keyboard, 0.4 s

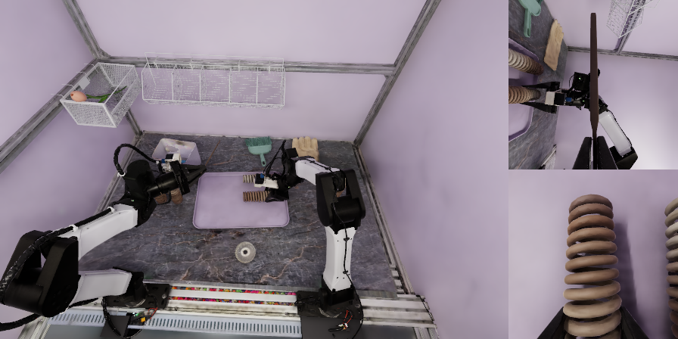R 67 792 484, -57 82 -2, -1 1 100, 45. L -165 580 453, 85 7 52, 2 -99 11, 5. Camera 824, 1 79 62, 100 -1 0

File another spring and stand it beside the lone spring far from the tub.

R> d1 r37 w3 i1 e1 l1 x45 L> d10 r1 e1 x5
